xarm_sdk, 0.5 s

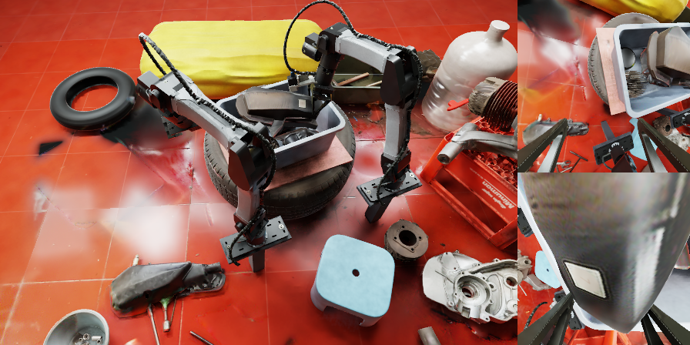R 305 -95 400, -16 31 -94, 90 -35 -27, 81. L 285 317 492, 39 -29 -88, -19 -95 23, 92. Camera -410 397 1207, 54 -21 -82, -39 -92 -1
right.set_servo_cartesian([304.9, -95.2, 400.3, -163.8, -13.1, 64.9])
right.set_gripper_position(743)
left.set_servo_cartesian([285.0, 317.0, 492.3, 165.1, -25.1, -5.0])
left.set_gripper_position(840)

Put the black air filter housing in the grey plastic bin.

right.set_servo_cartesian([299.8, -83.3, 331.1, -155.5, -7.8, 64.2])
right.set_gripper_position(375)
left.set_servo_cartesian([284.7, 316.8, 492.2, 165.0, -25.0, -5.0])
left.set_gripper_position(850)
